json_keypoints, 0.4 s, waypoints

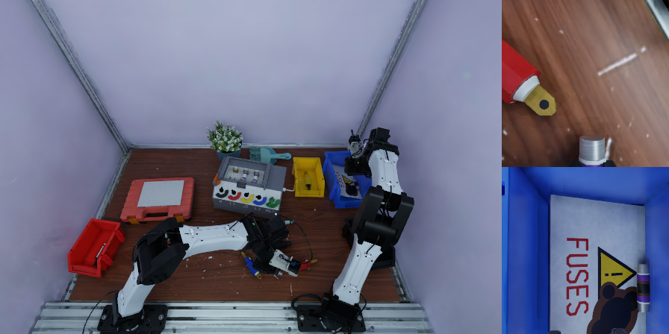R 483 -456 140, 46 4 -89, 6 -100 -1, 31. L 133 -146 32, -25 -40 -88, -87 49 2, 14. Camera -117 -69 877, 64 1 -77, 0 -100 -1
{"right": {"points": [428.1, -460.6, 246.6, 481.5, -430.2, 140.4, 484.7, -481.2, 139.8]}, "left": {"points": [163.1, -98.4, 138.4, 118.7, -138.0, 32.8, 148.1, -154.5, 32.0]}}

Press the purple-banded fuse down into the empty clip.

{"right": {"points": [428.1, -460.7, 247.4, 481.2, -430.1, 141.1, 484.5, -481.5, 140.4]}, "left": {"points": [212.6, -77.6, 215.7, 194.2, -127.0, 107.4, 214.0, -129.7, 107.1]}}
